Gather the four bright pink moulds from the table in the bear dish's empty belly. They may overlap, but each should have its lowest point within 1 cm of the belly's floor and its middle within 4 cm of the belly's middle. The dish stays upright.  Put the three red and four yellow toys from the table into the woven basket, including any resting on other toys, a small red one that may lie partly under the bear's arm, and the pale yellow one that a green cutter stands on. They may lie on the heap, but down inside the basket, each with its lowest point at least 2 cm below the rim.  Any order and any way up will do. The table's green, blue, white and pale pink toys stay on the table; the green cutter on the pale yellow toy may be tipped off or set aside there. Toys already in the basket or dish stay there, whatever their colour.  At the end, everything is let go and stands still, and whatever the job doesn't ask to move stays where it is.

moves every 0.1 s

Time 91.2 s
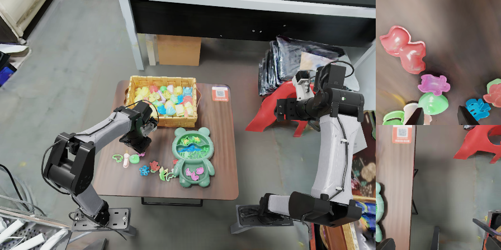C560 R587653352500587548600500500092 L455720345500600498582499443036

L497495500
L497495501
L497495501
L497495501
L497495501
L497495501
L497495500
L498497500
L499499499
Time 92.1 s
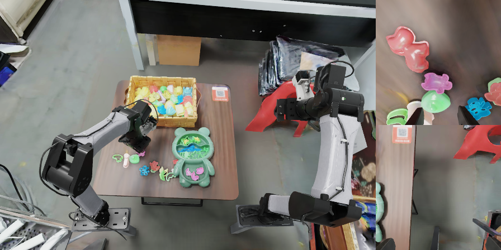C560 R587653352500587548600500500092 L455719346500600500582500443036

L499500498
L499500498
L499502498499500501522
L498504499499500501522
